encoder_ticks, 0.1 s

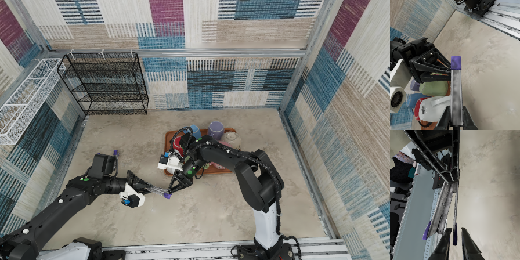R joints 37 111 82 -57 -58 -36, 208 33 132, -49 70 -52, 76 5 -65, 15. L joints -14 65 37 -29 54 104, 209 111 151, 11 -86 -49, -65 31 -69, 16. Camera -123 -58 883, 64 -1 -77, -3 -100 -2
2470,3314,2980,1402,1391,1634,15,1886,2792,2474,1717,2661,3236,16

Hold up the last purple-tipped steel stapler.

2455,3296,2969,1404,1390,1633,14,1887,2790,2473,1724,2662,3228,0
